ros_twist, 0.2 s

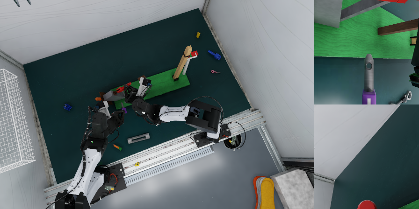R 373 41 149, 94 26 -21, -2 -58 -82, 16. L 261 105 114, 49 -64 -59, 0 -68 73, 10. Camera 9 12 1093, 23 -8 -97, -34 -94 0

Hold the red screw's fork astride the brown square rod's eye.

right_twist: {linear: {x: 0.000, y: 0.020, z: -0.017}, angular: {x: 0.00, y: 0.00, z: 0.00}}
right_gripper: {position: 0.000}
left_twist: {linear: {x: 0.000, y: 0.000, z: 0.000}, angular: {x: 0.00, y: 0.00, z: 0.00}}
left_gripper: {position: 0.000}
